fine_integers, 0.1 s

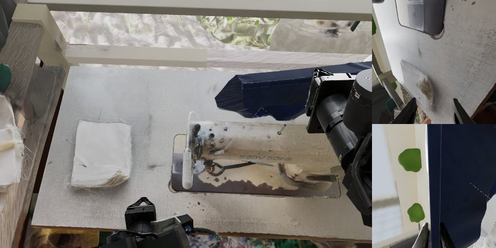R 343 -182 399, 91 0 -42, -42 -7 -91, 16. L 154 143 83, 66 10 -75, -74 -9 -66, 48. Camera 48 35 822, 42 2 -91, 4 -100 0
34341,-18177,39913,-15821,14703,-10122,1607,15428,14256,8272,-18928,16620,-6154,4773

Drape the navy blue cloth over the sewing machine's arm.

31177,-18675,40908,-15054,14575,-10741,0,15406,14253,8252,-18927,16621,-6153,4798
